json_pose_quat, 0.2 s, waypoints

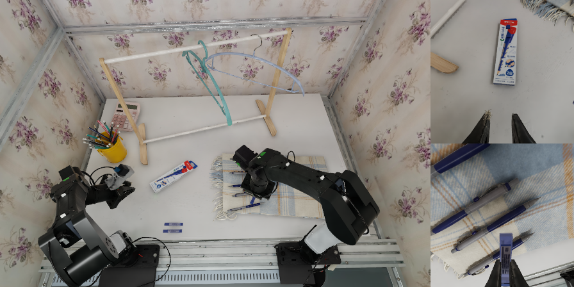R 195 -138 71, 0 -1 -100, -46 -89 1, 10. L 215 315 110, 46 -55 -70, -77 -64 0, 24. Camera -129 -7 923, 54 1 -84, -1 -100 -2
{"right": {"position": [0.195, -0.138, 0.071], "rotation": [0.006, 0.972, -0.236, 0.001], "gripper": 0.010}, "left": {"position": [0.215, 0.315, 0.110], "rotation": [0.163, 0.835, -0.390, 0.353], "gripper": 0.024}}

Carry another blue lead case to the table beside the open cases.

{"right": {"position": [0.200, -0.057, 0.070], "rotation": [-0.002, 0.961, -0.275, 0.001], "gripper": 0.000}, "left": {"position": [0.214, 0.315, 0.110], "rotation": [0.168, 0.832, -0.395, 0.351], "gripper": 0.025}}
